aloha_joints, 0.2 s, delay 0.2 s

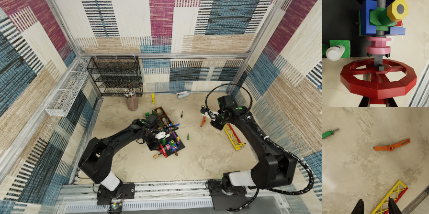R joints 6 80 72 -58 0 -50, 321 -272 185, 38 3 -92, 77 -57 30, 32. L joints -36 91 63 -53 23 24, 208 73 98, -13 -39 -91, -86 -41 30, 20. Camera -111 61 889, 62 -2 -78, -3 -100 0
[-0.636, 1.594, 1.095, -0.922, 0.404, 0.421, 0.21, 0.110, 1.392, 1.253, -1.019, 0.001, -0.872, 0.34]

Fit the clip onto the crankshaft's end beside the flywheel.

[-0.635, 1.607, 1.089, -0.936, 0.400, 0.422, 0.00, 0.110, 1.392, 1.253, -1.019, 0.001, -0.872, 0.34]
